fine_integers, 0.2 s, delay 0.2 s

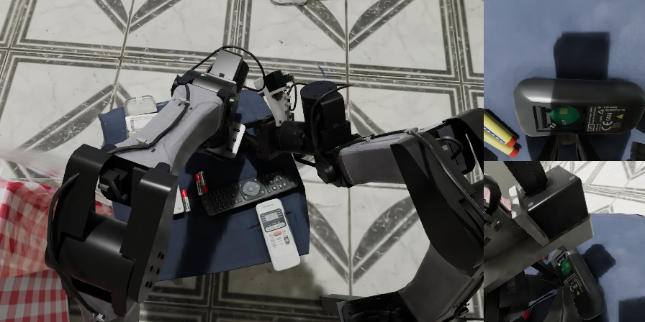R 376 -18 36, 44 77 -46, 44 -63 -64, 0. L 364 38 3, 7 2 -100, -48 -88 -6, 19. Camera 97 31 716, 31 -5 -95, -17 -98 0
37592,-1766,3609,-21288,-2634,-7800,0,36416,3849,296,-30024,7649,-1015,1896

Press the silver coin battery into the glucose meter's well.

37526,-1763,1655,-21196,-2701,-7965,0,35910,4131,4282,-29971,7644,-799,1540
